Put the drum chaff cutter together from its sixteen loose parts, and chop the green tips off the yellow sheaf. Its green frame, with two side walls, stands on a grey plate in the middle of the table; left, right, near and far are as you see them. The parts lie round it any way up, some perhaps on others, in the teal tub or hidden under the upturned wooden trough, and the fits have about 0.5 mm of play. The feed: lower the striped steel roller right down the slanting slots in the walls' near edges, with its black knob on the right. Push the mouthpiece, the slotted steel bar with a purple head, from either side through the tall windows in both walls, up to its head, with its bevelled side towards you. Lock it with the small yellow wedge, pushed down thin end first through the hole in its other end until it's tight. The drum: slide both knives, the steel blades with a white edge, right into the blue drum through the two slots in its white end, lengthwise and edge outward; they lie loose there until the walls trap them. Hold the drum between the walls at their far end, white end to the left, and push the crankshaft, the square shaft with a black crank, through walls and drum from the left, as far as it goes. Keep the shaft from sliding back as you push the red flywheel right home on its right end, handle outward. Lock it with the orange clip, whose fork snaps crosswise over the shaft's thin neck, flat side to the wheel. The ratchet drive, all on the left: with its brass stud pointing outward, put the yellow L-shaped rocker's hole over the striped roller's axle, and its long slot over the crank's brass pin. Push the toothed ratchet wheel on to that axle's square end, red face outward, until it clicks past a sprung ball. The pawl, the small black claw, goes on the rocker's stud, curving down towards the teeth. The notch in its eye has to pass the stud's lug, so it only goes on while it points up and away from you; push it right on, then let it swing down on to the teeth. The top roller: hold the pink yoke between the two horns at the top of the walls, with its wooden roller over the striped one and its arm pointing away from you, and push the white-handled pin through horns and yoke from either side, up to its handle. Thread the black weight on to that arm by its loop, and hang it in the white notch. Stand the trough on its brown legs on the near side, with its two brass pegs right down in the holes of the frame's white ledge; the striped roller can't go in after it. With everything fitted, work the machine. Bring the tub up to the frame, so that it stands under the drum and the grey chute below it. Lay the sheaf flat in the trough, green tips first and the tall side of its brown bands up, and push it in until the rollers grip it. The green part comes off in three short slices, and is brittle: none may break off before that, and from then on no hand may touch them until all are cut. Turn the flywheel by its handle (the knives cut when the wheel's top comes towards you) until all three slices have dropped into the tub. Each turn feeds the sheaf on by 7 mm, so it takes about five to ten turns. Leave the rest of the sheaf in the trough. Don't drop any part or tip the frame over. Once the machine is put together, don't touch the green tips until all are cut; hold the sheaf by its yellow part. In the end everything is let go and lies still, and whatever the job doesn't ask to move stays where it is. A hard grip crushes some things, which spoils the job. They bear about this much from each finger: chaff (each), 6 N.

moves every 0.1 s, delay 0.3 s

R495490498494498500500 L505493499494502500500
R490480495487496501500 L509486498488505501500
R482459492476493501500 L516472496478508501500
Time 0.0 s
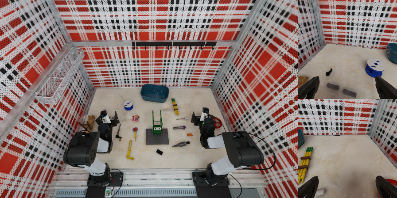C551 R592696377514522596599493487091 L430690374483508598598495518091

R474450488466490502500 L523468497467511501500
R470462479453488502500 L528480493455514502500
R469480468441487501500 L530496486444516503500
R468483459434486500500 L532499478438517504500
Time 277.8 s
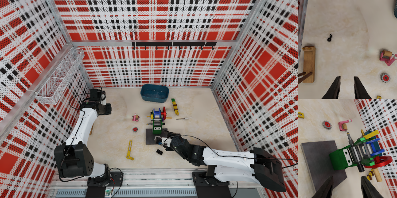C551 R520692331450553568536441572046 L430679372495585552600500509022

R519547449453515498500
R513550460461512497500
R509551475473508494500
R507549484483504492500
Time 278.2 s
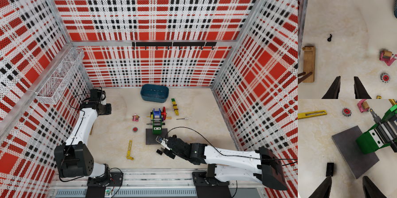C551 R522699318452576545551483584049 L430679372495585552600500509022

R510537489490502492500
R512526491493501493500
R515518491495500493500
R517518491495500492500
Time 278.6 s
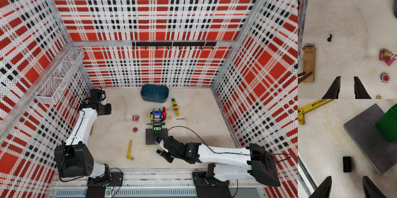C551 R519709314453582532556499583049 L430679372495585552600500509022

R519519491496500491500
R520519491495500490500
R519518492496500491500
R515514493497500492500
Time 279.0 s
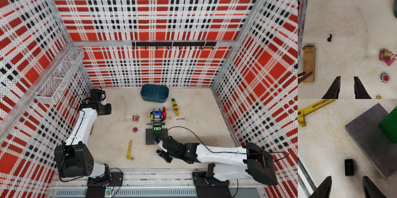C551 R519710314452582532556501583049 L430679372495585552600500509022

R512510495498500494500
R507506497498500496500
R503503498
hold
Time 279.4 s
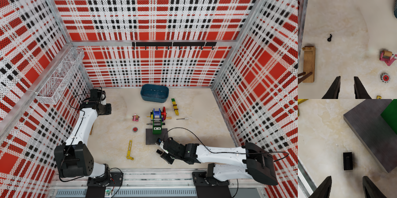C551 R522713313457585529557500583049 L430679371495585552600500509022

hold
hold
R499499500
R499499500
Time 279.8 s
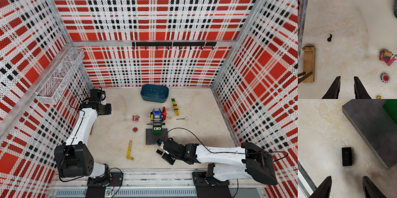C551 R523714312459587529557500583049 L430679371495585552600500509022

hold
R499499500
R499499501
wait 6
R495506503501499500500
R492511506
R492513506501498500500
R492512506501497501500
R492509505502497502500
R492509505501497501500
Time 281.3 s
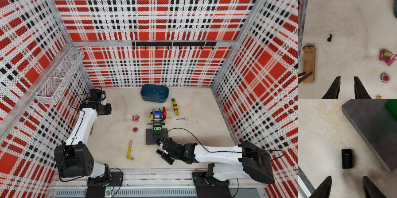C551 R522717313460587528557500582049 L430679371495585552600500509022

R493509504501497501500
R495506503501497501500
R495505502501497501500
R495506501
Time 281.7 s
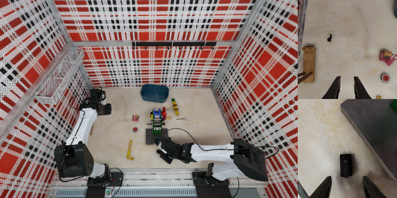C551 R520720315459587528556500583049 L430679371495585552600500509022

R495508501
R497506501
R498503501
hold
